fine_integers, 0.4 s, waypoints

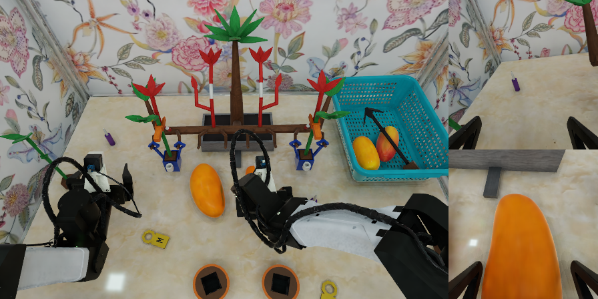R 347 -49 32, 69 5 -72, 8 -100 1, 92. L 367 342 125, 97 19 -16, 16 -97 -21, 93. Camera -2 -1 710, 59 7 -80, 4 -100 -5
34666,-4900,3200,-28949,-1269,-11676,9215,36738,34207,12456,-22156,167,-18417,9300

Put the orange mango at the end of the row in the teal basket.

35123,-4170,3206,-28652,-1450,-11663,9262,36735,34207,12446,-22160,168,-18412,9300
